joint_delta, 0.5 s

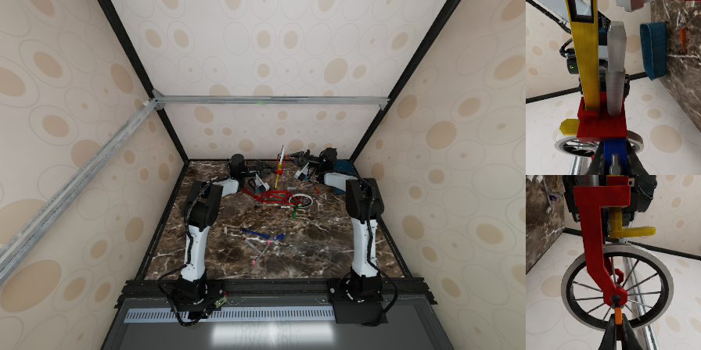R joints 7 134 94 55 -71 -91, 532 -80 241, 20 98 9, -27 -3 96, 6. L joints -18 129 84 46 65 104, 478 -4 210, 13 -99 1, 25 2 -97, 13. Camera -55 63 793, 65 -1 -76, -1 -100 1

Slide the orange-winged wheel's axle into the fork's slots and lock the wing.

R500502498491501499494 L500500500496498500487
